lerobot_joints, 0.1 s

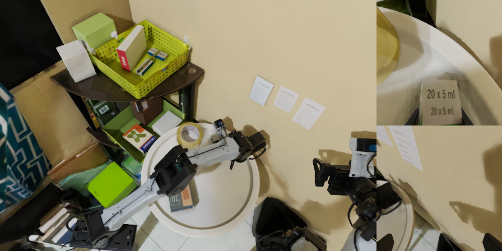R joints -42 38 64 -68 -35 -27, 188 -347 394, 83 2 -55, 2 -100 0, 95. L joints -57 157 138 -65 -43 -86, 388 -78 99, 62 30 -72, 49 -87 6, 39. Camera -83 31 960, 53 3 -84, 7 -100 1
{"right_j1.pos": -41.6, "right_j2.pos": 38.2, "right_j3.pos": 63.9, "right_j4.pos": -67.9, "right_j5.pos": -34.6, "right_j6.pos": -27.2, "right_grip.pos": 100, "left_j1.pos": -57.1, "left_j2.pos": 156.5, "left_j3.pos": 137.7, "left_j4.pos": -64.8, "left_j5.pos": -43.1, "left_j6.pos": -85.7, "left_grip.pos": 41}

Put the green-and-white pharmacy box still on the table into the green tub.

{"right_j1.pos": -41.6, "right_j2.pos": 38.2, "right_j3.pos": 63.9, "right_j4.pos": -67.9, "right_j5.pos": -34.6, "right_j6.pos": -27.2, "right_grip.pos": 100, "left_j1.pos": -57.8, "left_j2.pos": 148.0, "left_j3.pos": 130.8, "left_j4.pos": -65.6, "left_j5.pos": -42.9, "left_j6.pos": -86.7, "left_grip.pos": 34}
